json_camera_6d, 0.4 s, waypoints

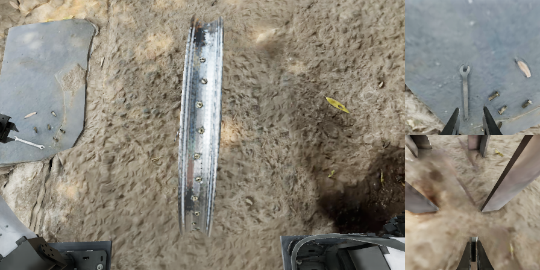R 553 378 755, 38 85 37, -80 50 -33, 5. L -651 -1 980, 5 22 98, 30 -94 19, 25. Camera 870, 1 -33 -94
{"right": {"position": [0.553, 0.378, 0.755], "rotation": [0.467, 0.164, -0.869, -0.796, 0.505, -0.333], "gripper": 0.005}, "left": {"position": [-0.651, -0.001, 0.980], "rotation": [-0.954, -0.280, 0.109, 0.297, -0.935, 0.193], "gripper": 0.025}}

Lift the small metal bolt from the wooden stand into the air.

{"right": {"position": [0.553, 0.378, 0.754], "rotation": [0.469, 0.148, -0.870, -0.790, 0.511, -0.339], "gripper": 0.000}, "left": {"position": [-0.650, 0.001, 0.982], "rotation": [-0.950, -0.287, 0.125, 0.307, -0.932, 0.195], "gripper": 0.026}}
